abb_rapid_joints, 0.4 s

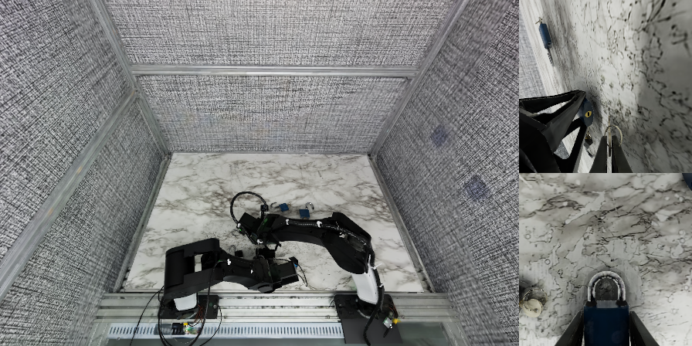R joints 62 119 82 -42 21 60, 256 40 21, 40 -2 -92, -1 -100 2, 39. L joints -78 100 43 -18 -49 20, 186 39 29, 76 0 -65, -65 2 -76, 4. Camera -119 68 887, 64 -1 -77, 0 -100 1
T_ROB_R: MoveAbsJ [61.8,119.4,82.0,-41.5,21.1,60.2], vmax, fine, tool0;
T_ROB_R: g_MoveTo 38.8;
T_ROB_L: MoveAbsJ [-77.6,100.2,43.1,-17.7,-48.5,20.0], vmax, fine, tool0;
T_ROB_L: g_MoveTo 3.8;

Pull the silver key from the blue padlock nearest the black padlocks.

T_ROB_R: MoveAbsJ [61.9,120.4,82.0,-41.2,22.0,60.1], vmax, fine, tool0;
T_ROB_R: g_MoveTo 60.0;
T_ROB_L: MoveAbsJ [-77.8,100.3,43.0,-18.1,-48.7,19.8], vmax, fine, tool0;
T_ROB_L: g_MoveTo 15.8;
